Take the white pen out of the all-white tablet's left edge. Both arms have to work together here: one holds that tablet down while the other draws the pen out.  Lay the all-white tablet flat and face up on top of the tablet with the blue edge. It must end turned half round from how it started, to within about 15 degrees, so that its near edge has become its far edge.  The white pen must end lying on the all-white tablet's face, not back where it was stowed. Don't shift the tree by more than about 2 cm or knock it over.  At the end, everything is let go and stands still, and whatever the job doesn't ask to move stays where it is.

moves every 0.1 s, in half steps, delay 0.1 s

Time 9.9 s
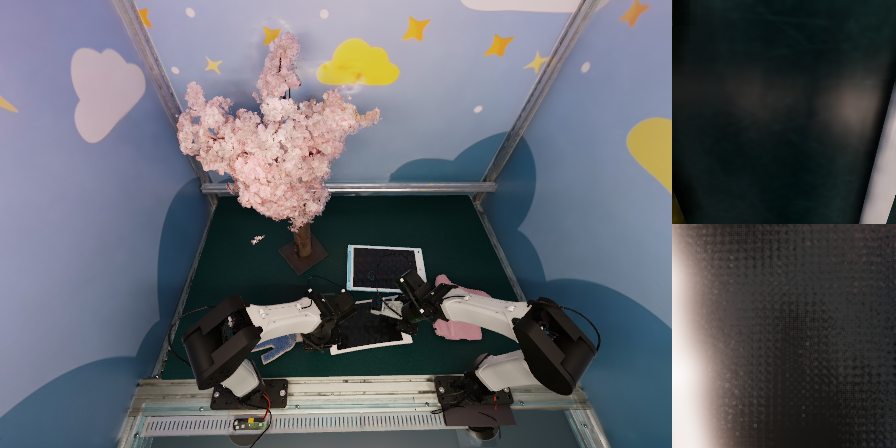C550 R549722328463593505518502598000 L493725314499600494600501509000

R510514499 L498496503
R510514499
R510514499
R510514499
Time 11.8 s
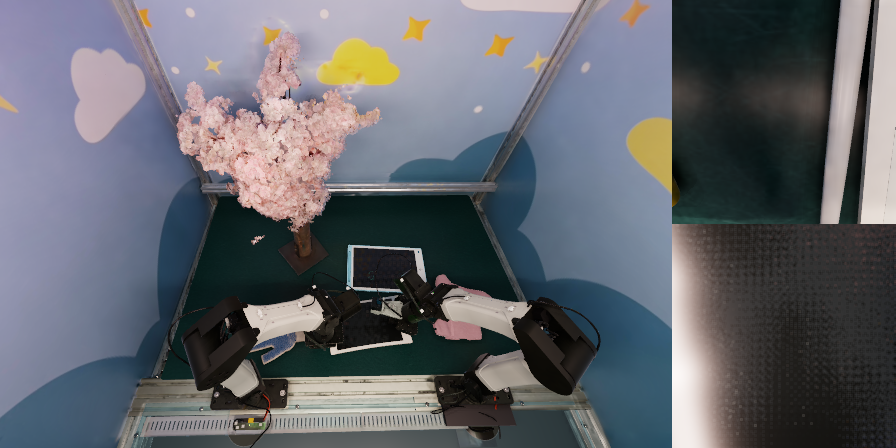C550 R549722328463593505519502598000 L496720315498600494600502503014

R510514499 L520514502
R510514499 L516512500
R510514499 L513510498
R510514499 L512510500
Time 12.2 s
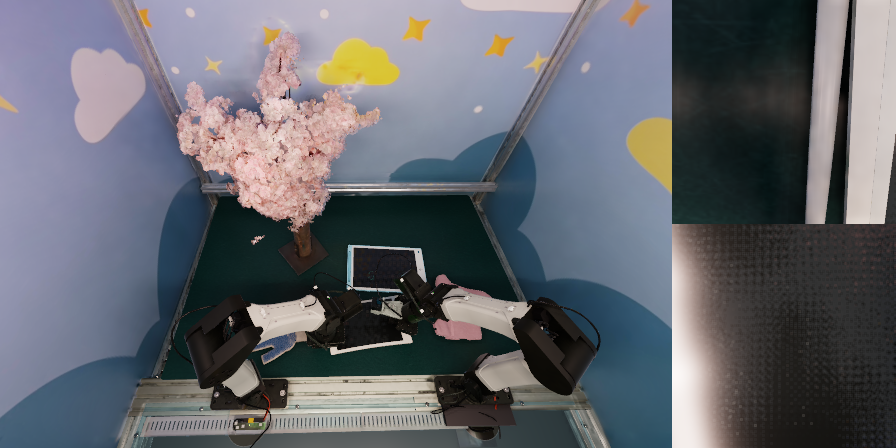C550 R549722328463593505519502598000 L497721315499600495600501503014

R510514499 L510510499
R510514499 L510510499
R509512501 L508508498
R510514499 L507502500
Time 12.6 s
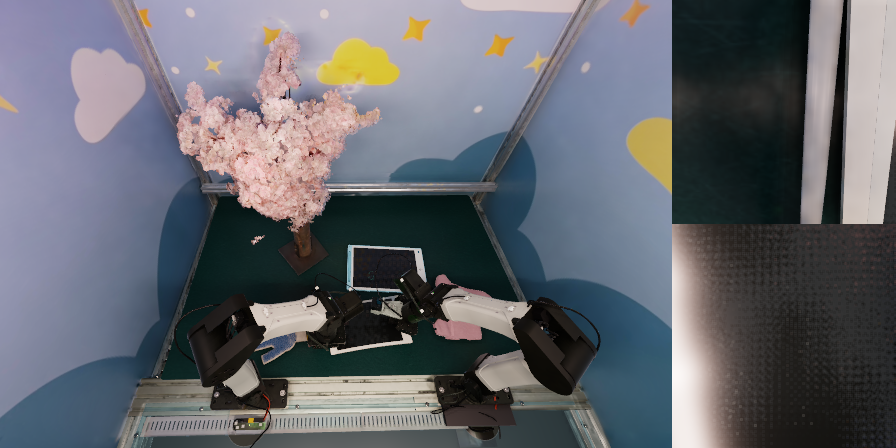C550 R549722328463593505519502598000 L497722315499600495600501503014

R510514499 L504500500
R510514499
R510514499
R510514499
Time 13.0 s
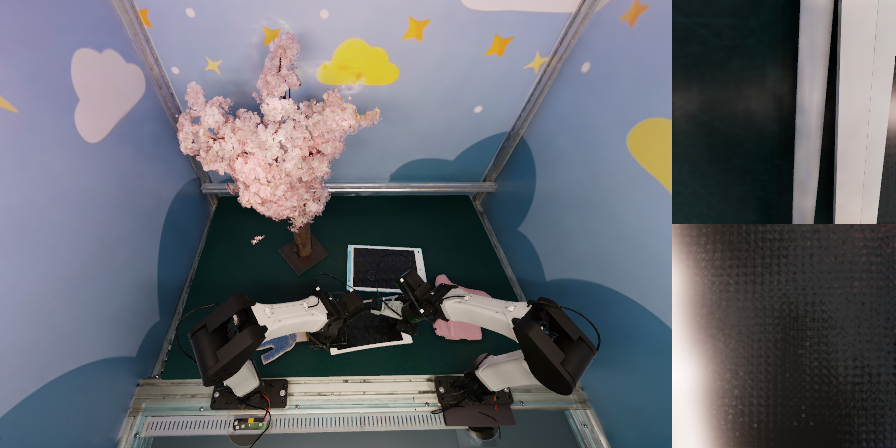C550 R549722328463593505519502598000 L498723315499600495600501504014

R510514499 L502502501
R510512499 L502506501
R510514499 L502508501
R510514499 L502510501
R510514499 L500510500
R510514499 L498512499
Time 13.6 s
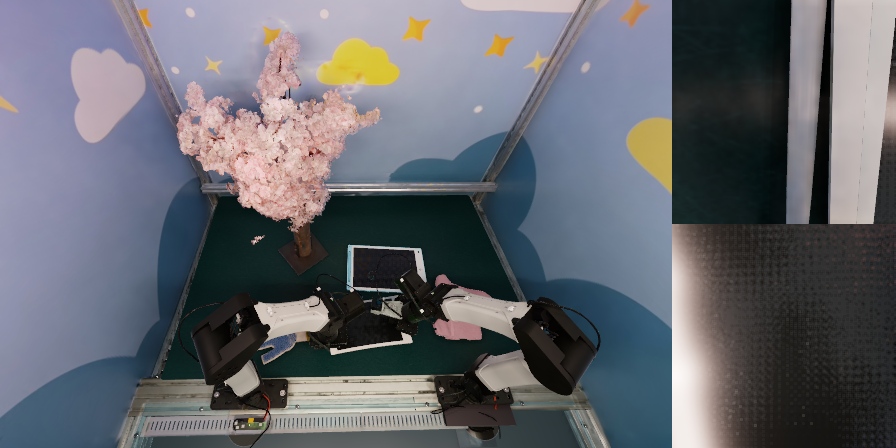C550 R549722328463593505519502598000 L499724316499600495600501504014

R510514499 L497510498
R509512501 L497510498
R510514499 L497510498
R510512499 L498508496
R510514499 L498508496
R510514499 L498506496
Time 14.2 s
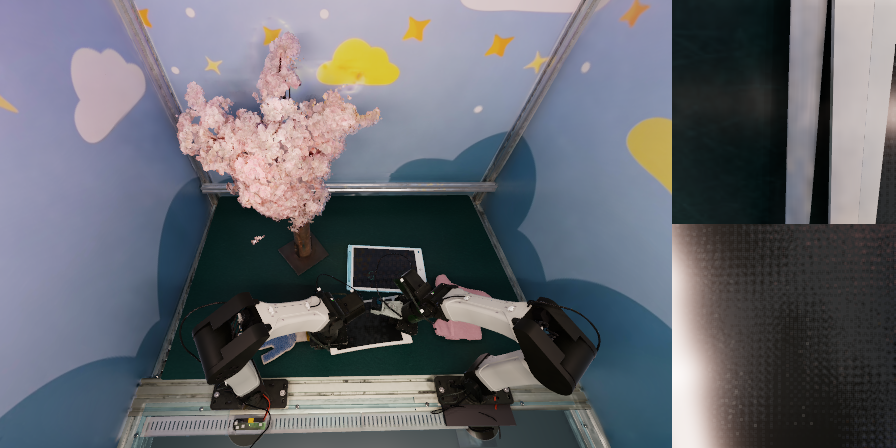C550 R549722328463593505519502598000 L498724316499600495600501504015

R510514499
R510514499
R510514499 L499502497500502500485
R510514499 L498502499500502500485
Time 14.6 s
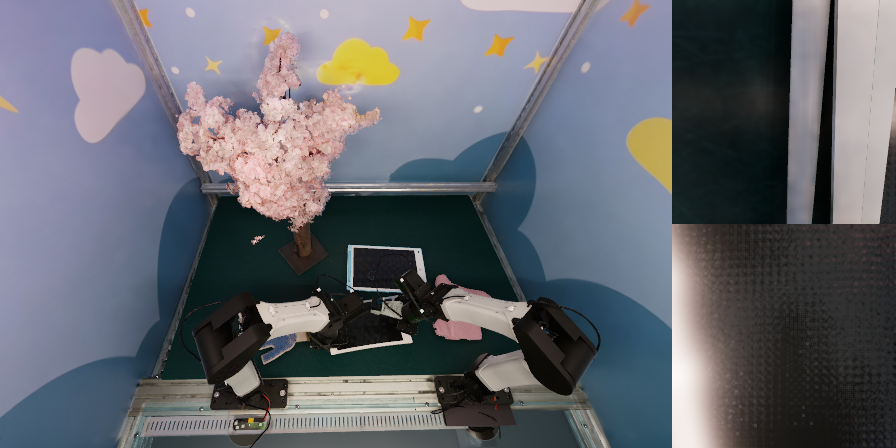C550 R549722328463593505519502598000 L499725316500600496600501503010

R510514499 L493502496499500502495
R510512499 L493502496499500502495
R510514499 L493502496499500502495
R510514499 L489500496499496502495
R510514499 L486498496499490502495
R510514499 L478496494499486502495
R510514499 L472492493498482503495
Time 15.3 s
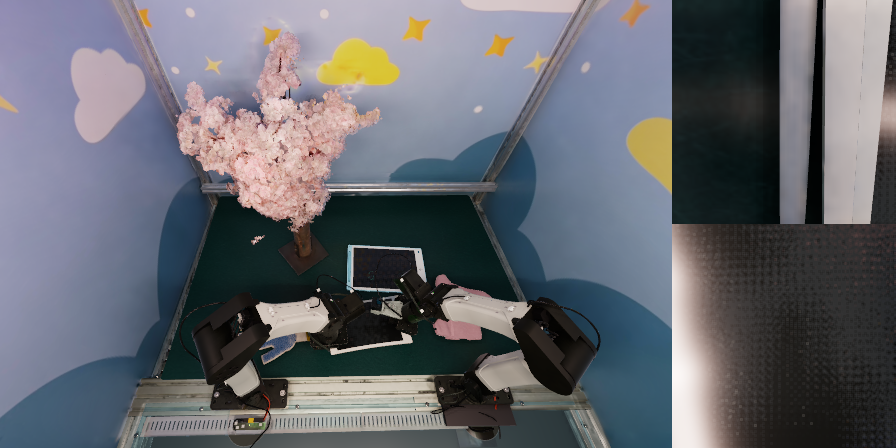C550 R549722328463593505519502598000 L499725316501600496600499504005

R510514499 L471484490498484503495
R510514499 L468474491497488505495
R510514499 L481464496497496505495
R510514499 L496454502499502502495
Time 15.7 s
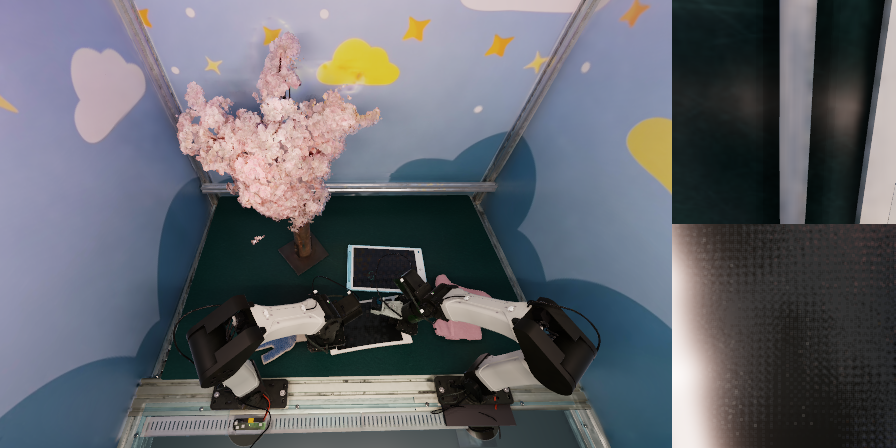C550 R549722328463593505519502598000 L496724314500600495600501509005

R510514499 L504458505
R510514499 L508464507
R510514499 L502474504
R510514499 L501476505
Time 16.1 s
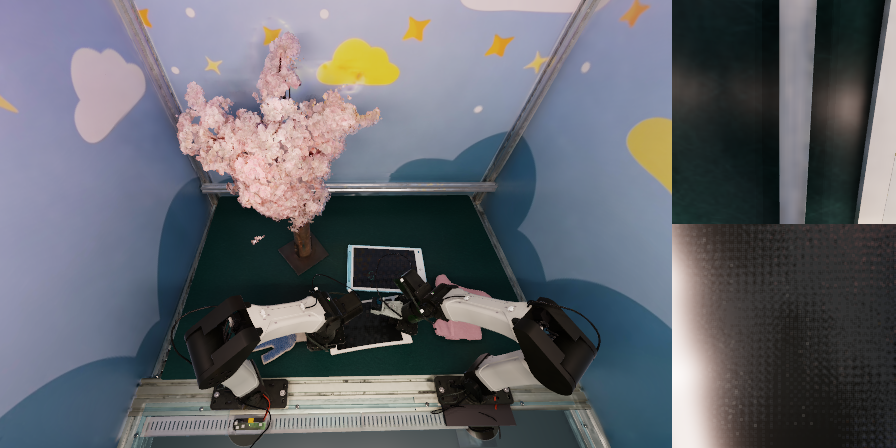C550 R549722328463593505519502598000 L496721314498600494600502509005

R510514499 L503476506
R510514499 L506480506
R510514499 L504488505
R510514499 L501496503
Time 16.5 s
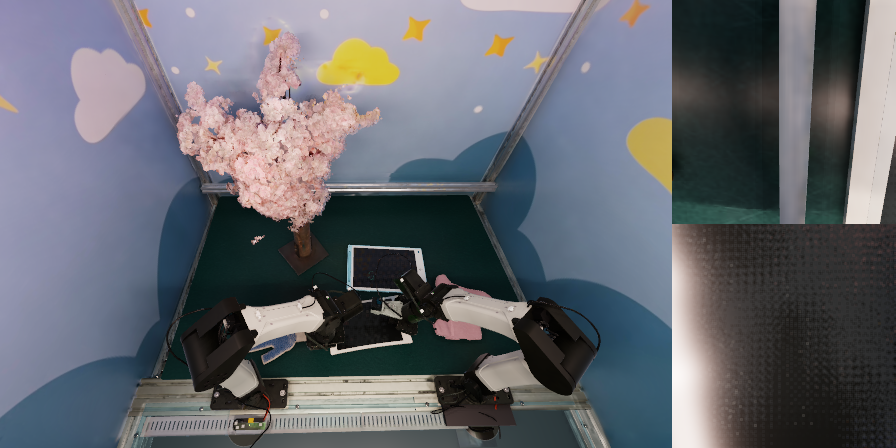C550 R549722328463593505519502598000 L496719314499600495600501508005

R510514499
R510512499
R510514499
R510514499
R510514499
R510514499
R504500500 L523498504
R500486500 L544496507
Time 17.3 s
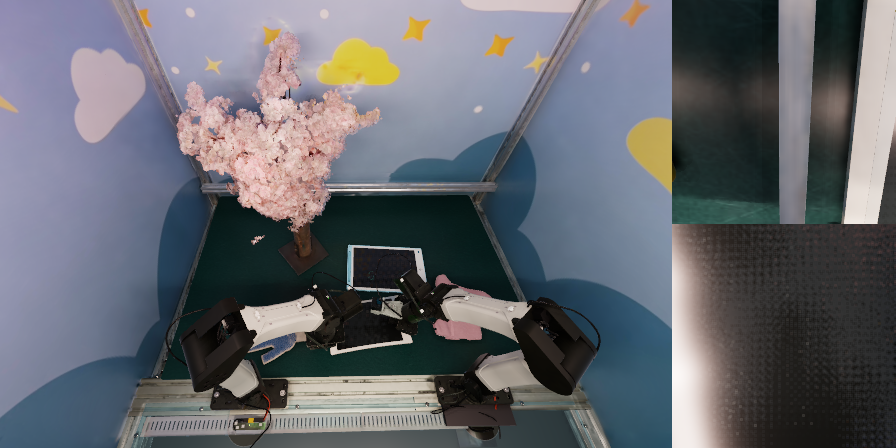C550 R549722328463593505519502598000 L497718315499600495600501508005

R514472504501502494540 L567500508
R525462505502502497540 L569512505
R530456508503502499527 L559516497497498505495
R532454509 L544522495497496505495
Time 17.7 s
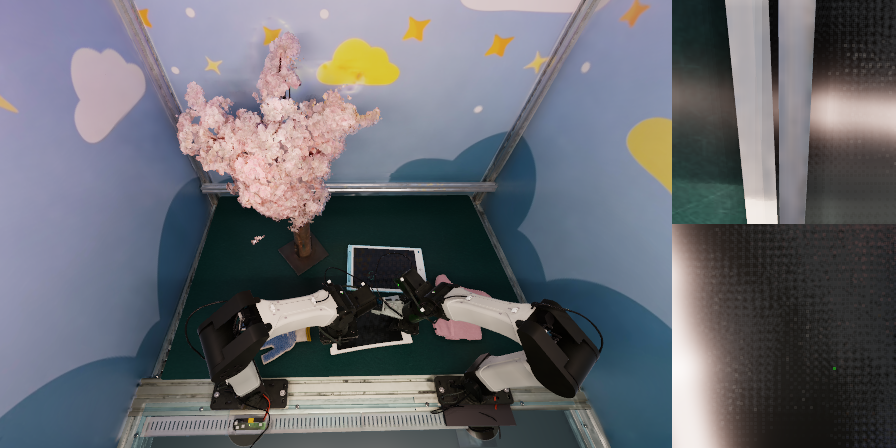C550 R551720328465594505519502598040 L507717318501600496600499507005

R530458508 L533522496497496505495
R526464503 L524524495498496503495
R522466501 L522524494
R517470498 L520522493
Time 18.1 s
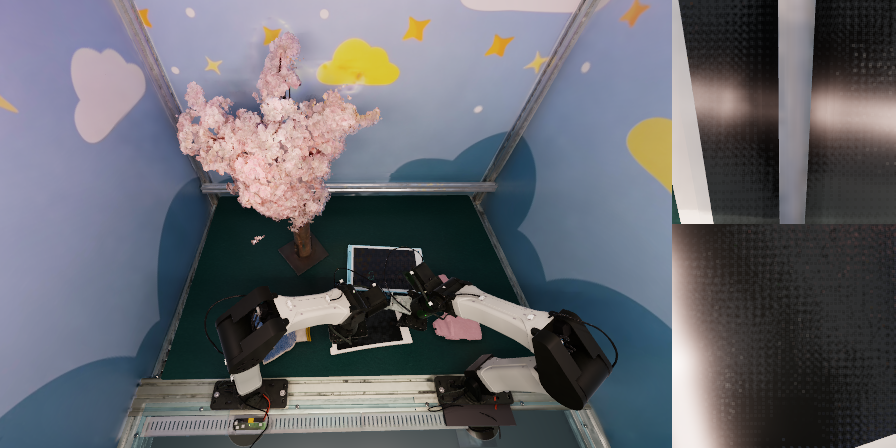C550 R556716330466594506521501598041 L512719318500600496600500508005

R509474501 L517518494
R506474501 L512520495
R506472501 L507522495
R507470504 L506524494
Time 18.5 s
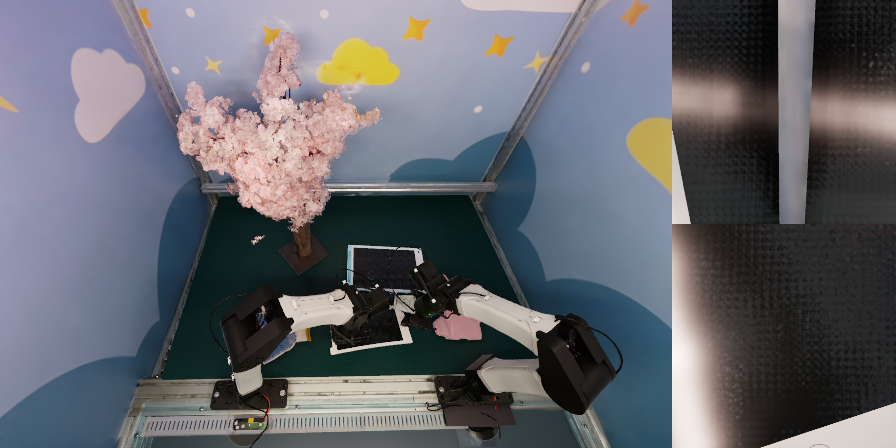C550 R558714329467594505520502598041 L514720318500600496600500508005

R504472505 L504526493
R501478503 L502528492
R497482501 L501526491
R496482502 L497524489
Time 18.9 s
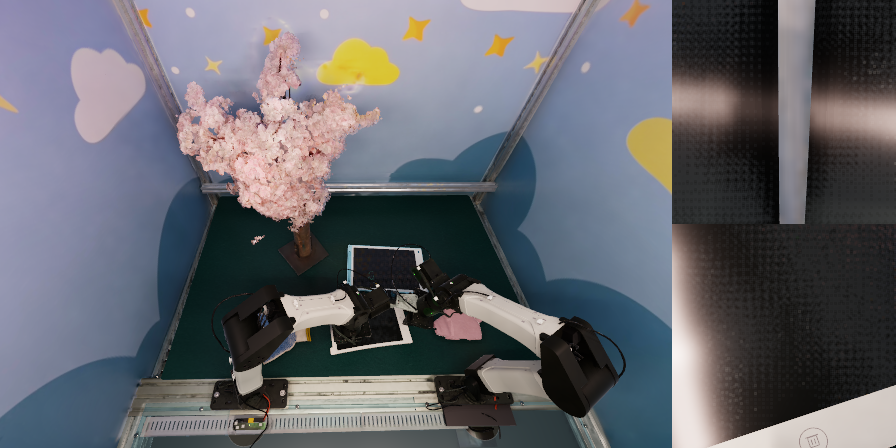C550 R559713329467594505520502598041 L515720319502600496600499508005

R496482502 L495522488497500505495
R496482502 L495522488497500505495
R496484502 L495522488497500505495
R499490502 L495522488497500505495
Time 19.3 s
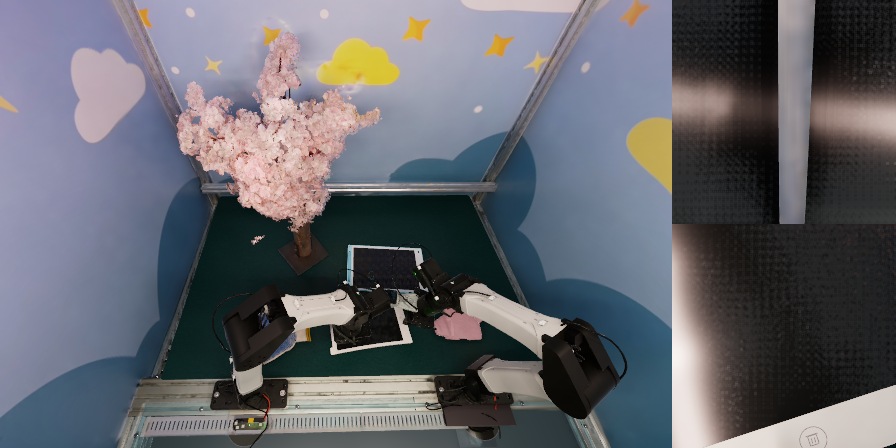C550 R559712330466594506520501598041 L515721319502600497600499508005

L494520490497500505495
L495512493
L498504496
hold
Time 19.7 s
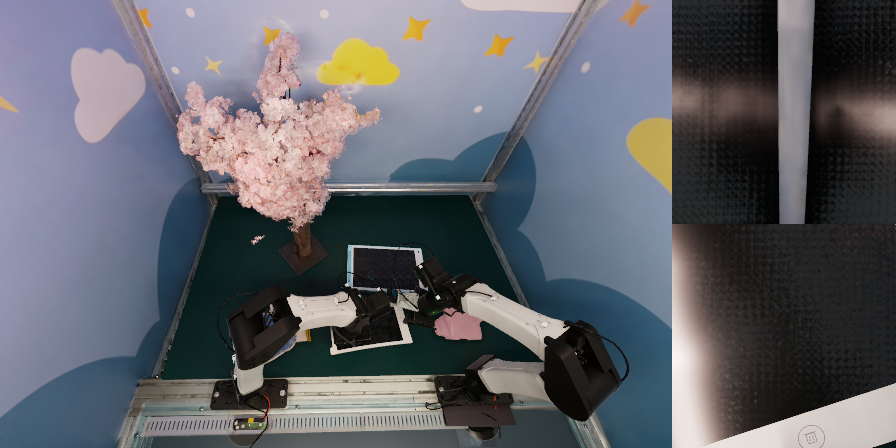C550 R559711330465594506519501598041 L514723318499600495600501508005

hold
L499500497500500500514
L499500497500500500511
L501500498500500500509
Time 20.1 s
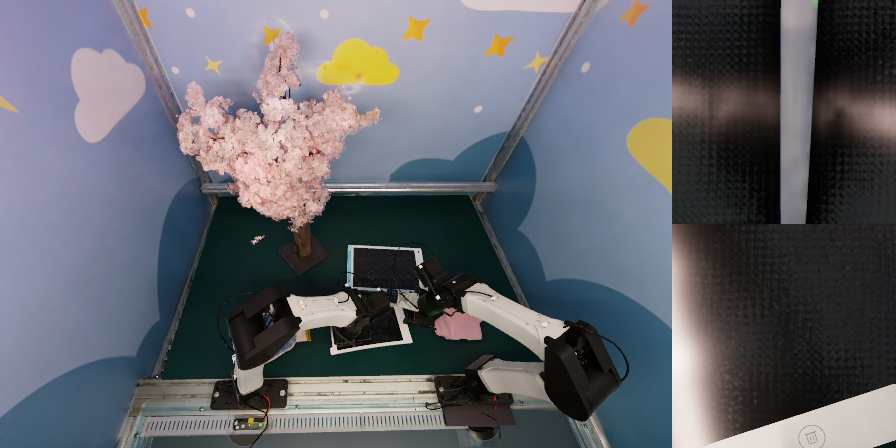C550 R559711330465594506519501598041 L514723318498600495600502509011

L505500499
L509500501
L509500501
L507486500
L507472500
L484456495
L465438493
L435428497505502499500
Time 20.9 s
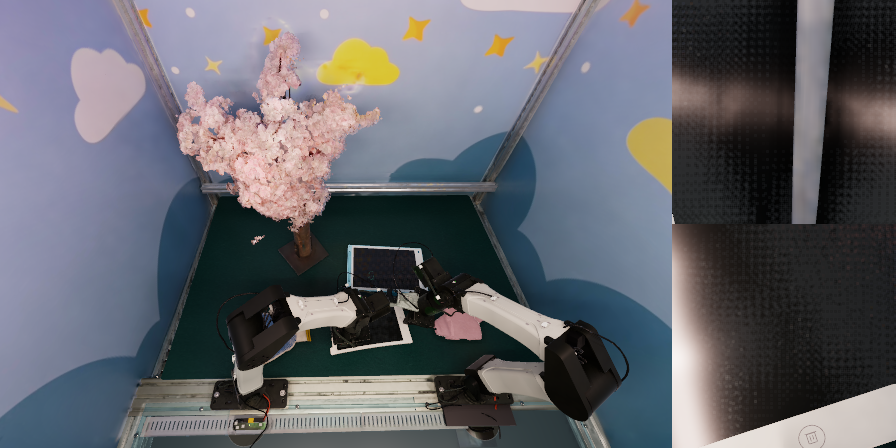C550 R559711330465594506519501598041 L513722317499600495600502509015

L411432498508504502500
L400444502510506506500
R482500494500498496500 L394458515515508511500
R468500488500494493500 L393468526519510511500
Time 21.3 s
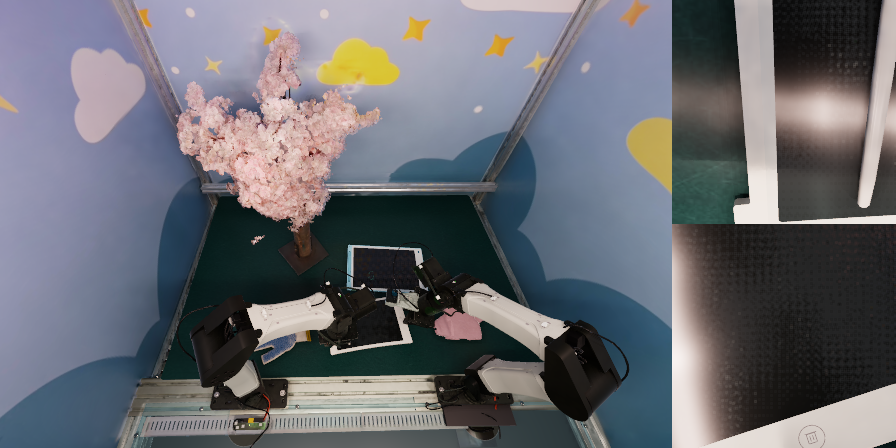C550 R559711330465593506519501598041 L504713316503600499600497507015

R459500483500492488500 L394474531522510510500
R451506477498492483500 L392480535524512511500
R447512472498494480500 L396484537525514509500
R444512470497496477500 L399486539525514509500
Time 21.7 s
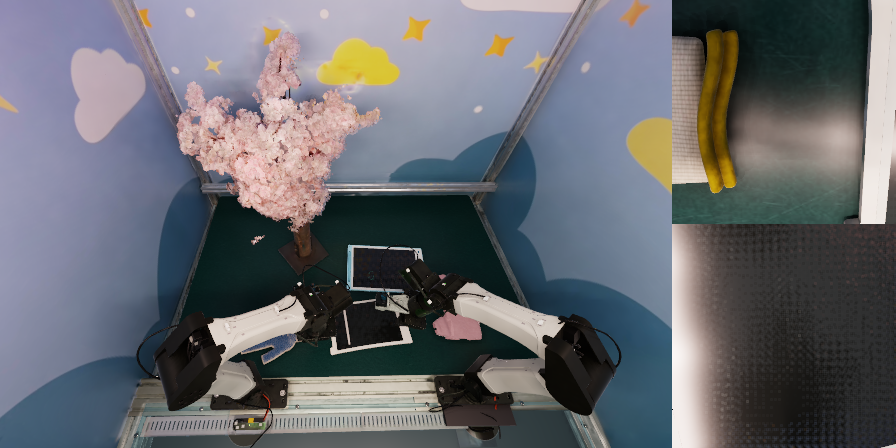C550 R550709327467594504511499599041 L489710320502600508600498505015

R445512471498496476500 L403488541525512509500
R444512473499498474500 L406488543525512509500
R447512472499498474500 L407490541525512509500
R450514471499496474500 L406488538526506510500
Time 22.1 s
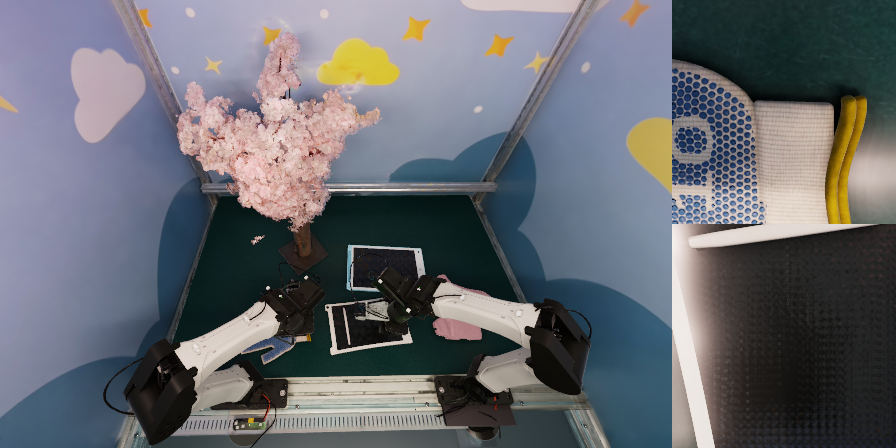C550 R538708322474597502502499600041 L474710324500598518600499503015

R450514471500496472500 L406488536527500509500
R452514470500494472500 L408486535527498509500
R451516469500494472500 L406484531526494510500
R453516469498494471500 L409482531526496510500
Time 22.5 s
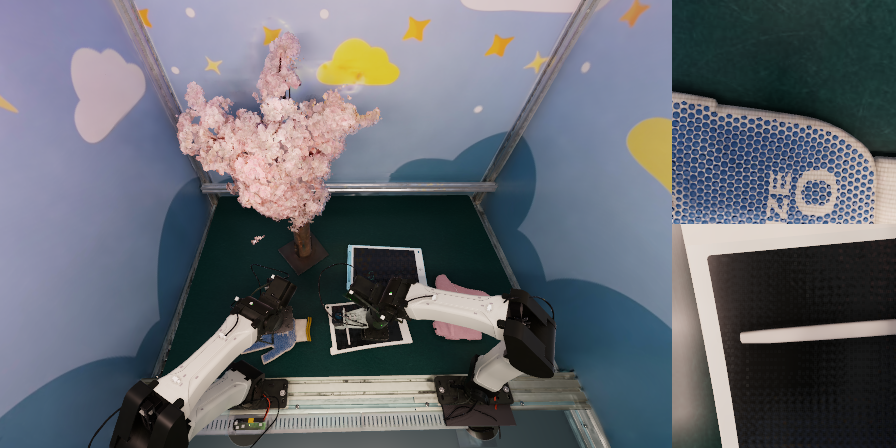C550 R526708317482598500495499600041 L460710328498596528600500508015

R460516470500494472500 L415480527525496509500
R479518476501498475500 L440482521520500509500
R490518481501498475500 L452484519517504507500
R496518484500498477500 L461484517515504506500
